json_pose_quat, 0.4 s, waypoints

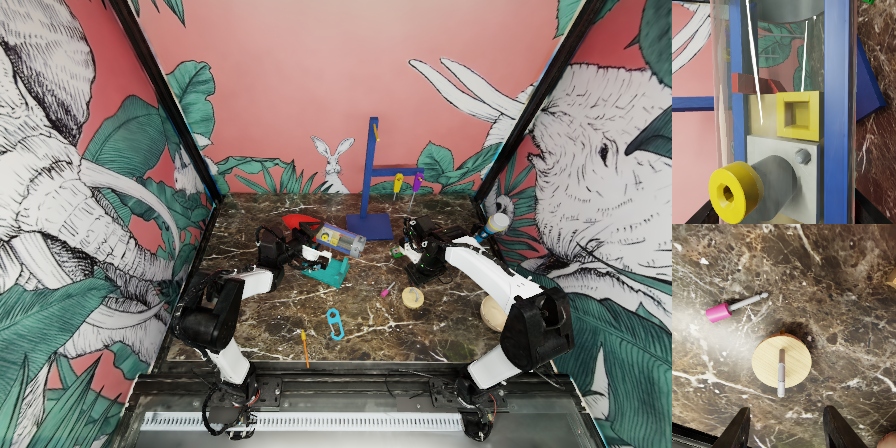R 284 -198 121, 8 3 -100, 44 -90 0, 47. L 424 108 173, 67 -72 -16, -15 9 -99, 71. Camera -106 52 886, 62 0 -78, 0 -100 0
{"right": {"position": [0.284, -0.198, 0.121], "rotation": [0.007, -0.973, -0.227, -0.041], "gripper": 0.047}, "left": {"position": [0.424, 0.108, 0.173], "rotation": [0.222, -0.297, 0.703, -0.607], "gripper": 0.071}}

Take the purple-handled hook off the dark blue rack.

{"right": {"position": [0.363, -0.217, 0.185], "rotation": [0.001, -0.962, -0.152, -0.227], "gripper": 0.048}, "left": {"gripper": 0.030}}
